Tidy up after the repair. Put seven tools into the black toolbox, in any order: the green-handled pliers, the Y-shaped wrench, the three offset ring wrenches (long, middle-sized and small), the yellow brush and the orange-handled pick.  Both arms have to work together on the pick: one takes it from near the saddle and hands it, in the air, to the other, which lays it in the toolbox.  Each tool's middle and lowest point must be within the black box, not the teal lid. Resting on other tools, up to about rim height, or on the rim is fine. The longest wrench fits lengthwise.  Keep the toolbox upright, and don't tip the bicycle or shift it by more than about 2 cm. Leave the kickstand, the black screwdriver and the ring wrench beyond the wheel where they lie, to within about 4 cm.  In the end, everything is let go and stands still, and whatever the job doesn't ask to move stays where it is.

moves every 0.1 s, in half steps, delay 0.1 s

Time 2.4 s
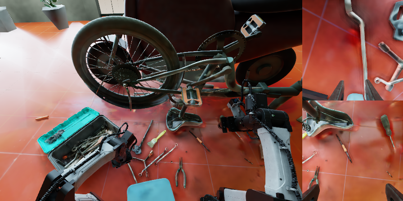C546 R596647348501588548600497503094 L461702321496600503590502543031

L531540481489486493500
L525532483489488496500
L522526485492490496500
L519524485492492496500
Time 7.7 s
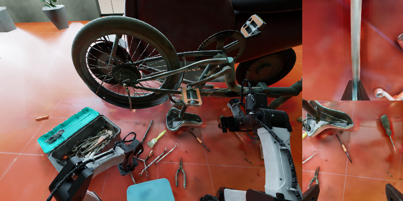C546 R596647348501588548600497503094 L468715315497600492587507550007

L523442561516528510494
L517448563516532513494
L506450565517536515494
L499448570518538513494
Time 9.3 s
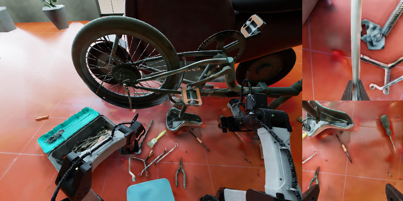C546 R596647348501588548600497503094 L467698336488599507599511510008

L498484514509498498494
L502488512507500497494
L502494506
L505498503
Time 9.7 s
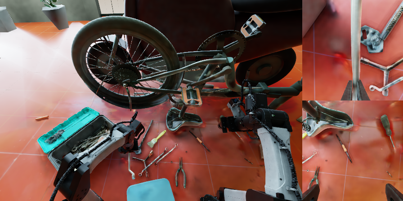C546 R596647348501588548600497503094 L466695337489599510599510510008

L505502503
L504504502
L504504502
L503504500
L503504500
L503504500
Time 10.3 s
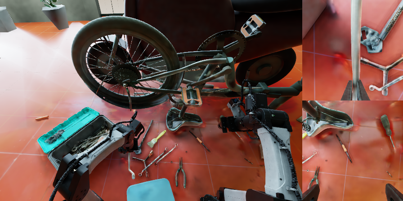C546 R596647348501588548600497503094 L467695338489599511599510510008

L502504499
L500504497
L500504497
L500504497
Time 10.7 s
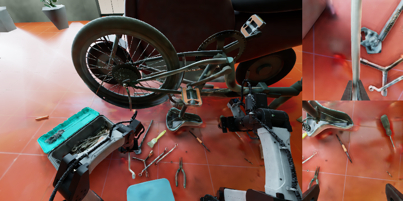C546 R596647348501588548600497503094 L467695338490599511599509510008

L499504496
L499504496
L500504497
L484492505497506500494
L467482513497512500494
L447468520497520500494
L436456523499526498494
L433446518498530497494
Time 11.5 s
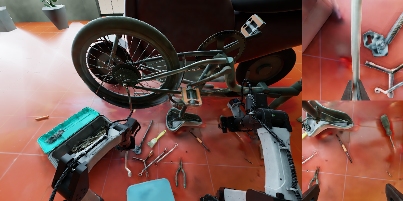C546 R596647348501588548600497503094 L458693342489599512599510505008

L430442512495534497494
L430446505492534496494
L429450498489534496494
L430456492488534494494
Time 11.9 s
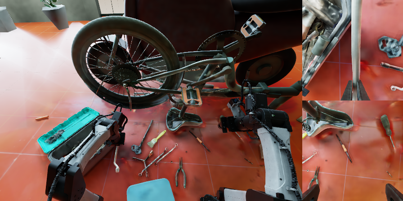C546 R596647348501588548600497503094 L446688345490599511599510495008

L430456489488536494494
L429460488488536494494
L430462487488536494494
L430468487488536494494
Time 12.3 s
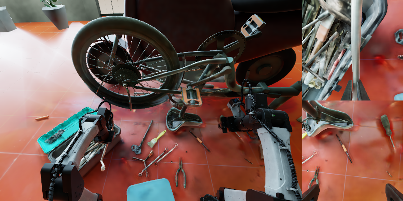C546 R596647348501588548600497503094 L430682346492599508598510482007

L430476487487538493494
L430488489484540492494
L431500491481540492494
L435518496481544492494
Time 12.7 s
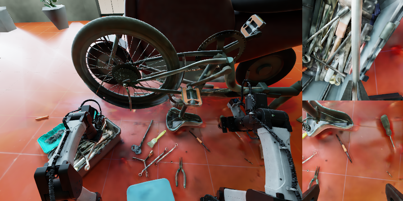C546 R596647348501588548600497503094 L415680346492599506594510468007

L436528497481546492494
L444542504483548491494
L450550512485548491494
L461564518490546490494
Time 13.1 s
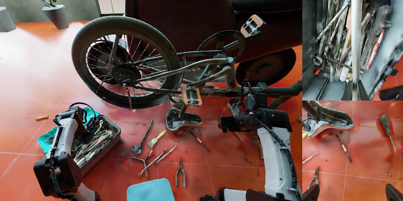C546 R596647348501588548600497503094 L405686345493600498587505450007

L466572527494544492494
L474580528497538493494
L483586524497532493494
L491574515495524491494
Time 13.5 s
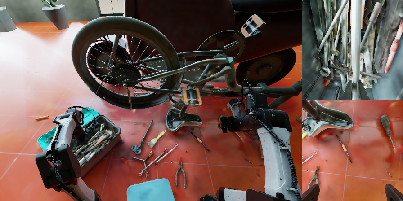C546 R596647348501588548600497503094 L400696349492600498577504436007

L496564514497518493494
L499556511497514493494
L501554507497510493494
L502554503495508491494
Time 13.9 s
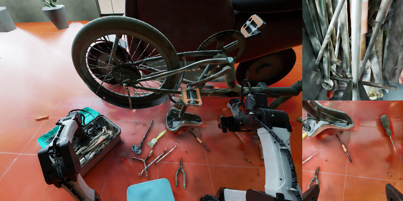C546 R596647348501588548600497503094 L399702351492600499573505431007

L503548500495506491494
L504544499495504491494
L506540498495504491494
L507542497494502492494
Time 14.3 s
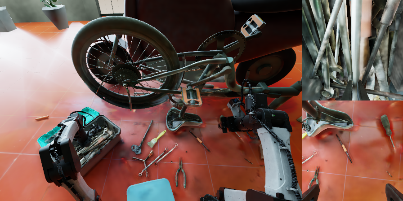C546 R596647348501588548600497503094 L398705352492600500571506430007

L507542497493502491494
L509538495493502491494
L509536493493502491494
L511534488490500490494
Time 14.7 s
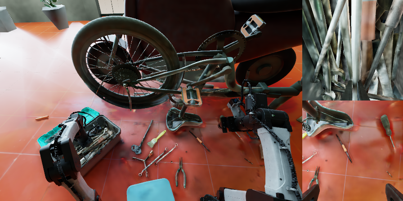C546 R596647348501588548600497503094 L398706353491600501571507430007

L510534487490500490519
L510534487490500490519
L511534488490500490514
L510528487490500490500
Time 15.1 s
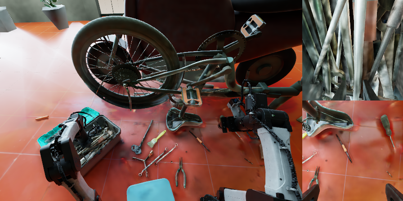C546 R596647348501588548600497503094 L398709352493600498571504430025

L510518490494500492500
L506504495498500494500
L505500496
L505498496
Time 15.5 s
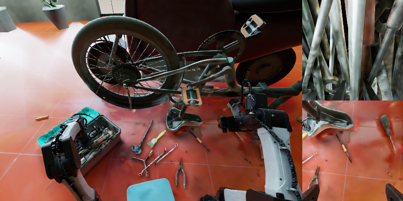C546 R596647348501588548600497503094 L399711352495600497571502430025

L505498496
L505500496
L505498496
L503498498
L505500496
L503500498
L503498498
L503500498
L503500498
L503498498
L503500498
L503500498
L503500498
L503498498
L503498498
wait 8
L505470496
L510440497
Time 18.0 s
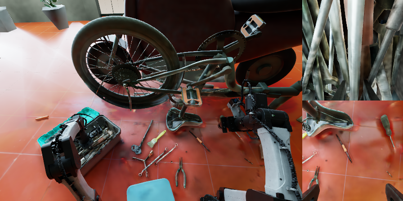C546 R596647348501588548600497503094 L400709351497600496571499430025

L527408496
L540386502504502505500
L555382508509502508500
L561390505512500508500
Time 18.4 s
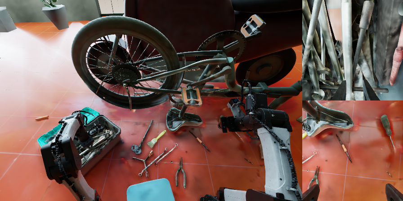C546 R596647348501588548600497503094 L408696350500600492569494427025

L561412500511498507500
L560430498509496508500
L561444500512494508500
L565450502515494509500
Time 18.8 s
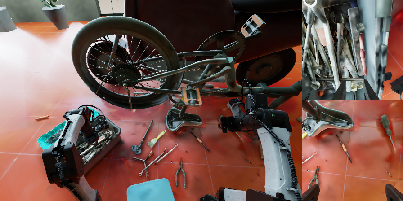C546 R596647348501588548600497503094 L418689347500599489567492426025

L567460503516494508500
L568470502516494508500
L570486501516492508500
L572498497516492508500
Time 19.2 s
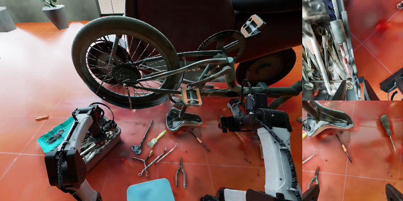C546 R596647348501588548600497503094 L433685344499599489566492425025

L570506495516492508500
L568510502518492506500
L569514509522492505500
L569518516524492504500
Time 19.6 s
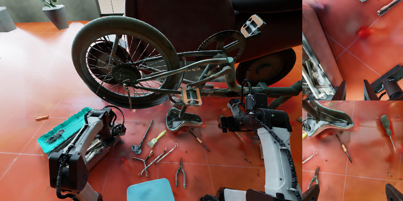C546 R596647348501588548600497503094 L444687338496599484565491425025

L573520521528492503500
L574522525530490502500
L577524526530490499505
L578526527530490499505
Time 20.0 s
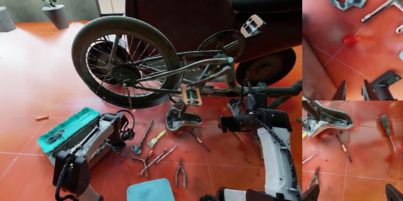C546 R596647348501588548600497503094 L455691334493598484565492424026

L578528527530492496500
L581532528529492495500
L582538526527492496500
L586540528526492494500
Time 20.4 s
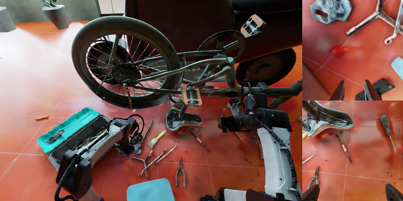C546 R596647348501588548600497503094 L466695330493599487564495424029

L588546527525492496500
L588552527522492495500
L588552524522492495500
L588552524523492494500
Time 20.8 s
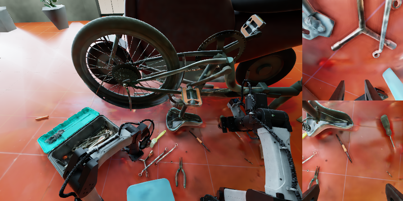C546 R596647348501588548600497503094 L479702327491599488564496423029

L568538530522492493500
L565534533524492491500
L562532533521492491500
L566532532521494491500
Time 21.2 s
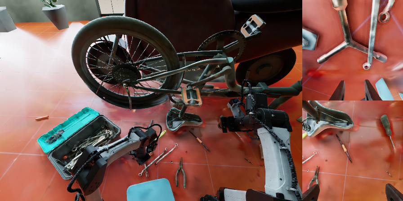C546 R596647348501588548600497503094 L485706325490599488565497424029

L560526534521496491500
L558518538524496488500
L556512542524496488500
L556512542526496487500
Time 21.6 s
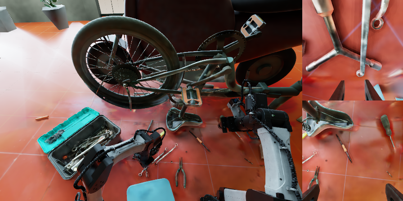C546 R596647348501588548600497503094 L488709323489599488565498424029

L556512542523496487500
L552512543523496487500
L552510543523496487500
L555510540523498487500
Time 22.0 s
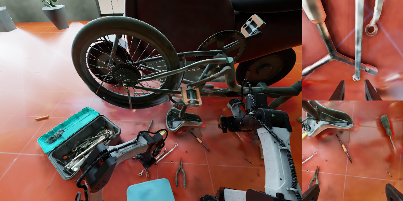C546 R596647348501588548600497503094 L491711322488599488565498424029

L554508542523498487500
L548506544523498487500
L543504545523498487500
L541502544523498487500
